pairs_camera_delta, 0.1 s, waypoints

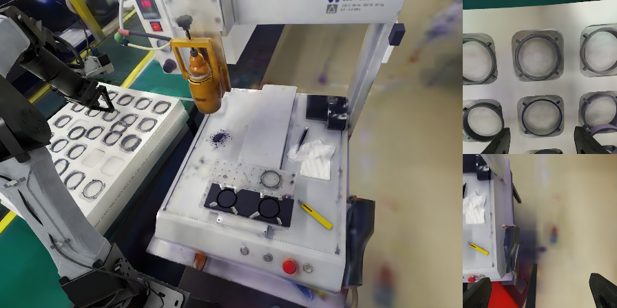R 359 -5 187, 28 12 95, 94 17 -30, 92. L -358 -132 628, 28 37 89, 87 29 -40, 60. Camera 522, -15 -58 -80

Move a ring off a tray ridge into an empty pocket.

R: position x=+0 y=+0 z=+0 | L: position x=+21 y=+14 z=-28 rotation rx=-6.2 ry=-3.5 rz=+1.6
